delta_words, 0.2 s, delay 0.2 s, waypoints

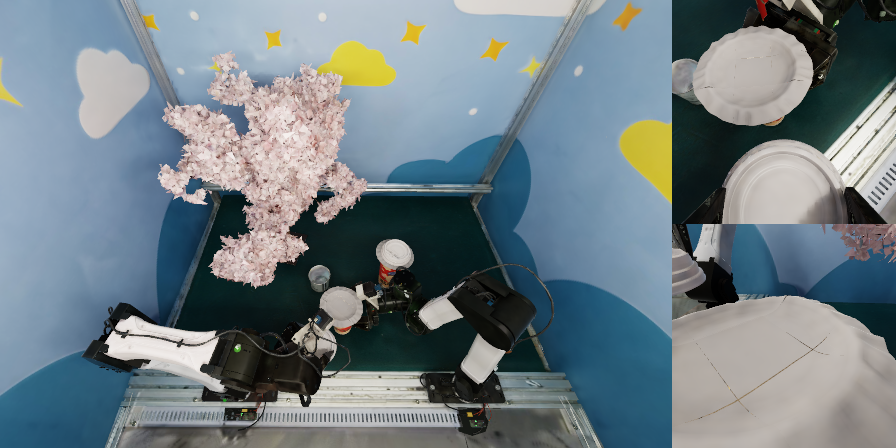R 34 759 312, -99 12 -10, -10 2 99, 80. L -36 677 195, 48 72 50, 71 1 -70, 72. Camera 888, 1 77 64, 100 -1 0

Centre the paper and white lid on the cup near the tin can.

R left 1 near 2 tipaway 0 close 3 L left 1 down 14 away 3 ccw 2 tipright 1 close 1
